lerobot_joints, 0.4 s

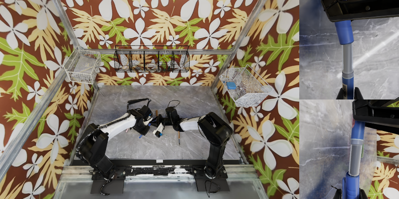R joints 36 110 50 26 -37 -106, 311 45 77, 18 87 -46, 20 43 88, 16. L joints -38 92 62 -51 6 -3, 237 99 87, 8 -18 -98, -60 -80 10, 10. Camera -119 67 884, 63 -1 -78, -1 -100 0
{"right_j1.pos": 35.9, "right_j2.pos": 109.8, "right_j3.pos": 49.9, "right_j4.pos": 25.7, "right_j5.pos": -36.8, "right_j6.pos": -106.1, "right_grip.pos": 17, "left_j1.pos": -38.4, "left_j2.pos": 91.9, "left_j3.pos": 62.5, "left_j4.pos": -50.7, "left_j5.pos": 5.9, "left_j6.pos": -2.9, "left_grip.pos": 11}

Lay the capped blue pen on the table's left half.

{"right_j1.pos": 36.2, "right_j2.pos": 110.3, "right_j3.pos": 50.0, "right_j4.pos": 26.8, "right_j5.pos": -36.6, "right_j6.pos": -105.7, "right_grip.pos": 0, "left_j1.pos": -36.0, "left_j2.pos": 91.5, "left_j3.pos": 62.1, "left_j4.pos": -49.4, "left_j5.pos": 6.9, "left_j6.pos": -2.2, "left_grip.pos": 0}
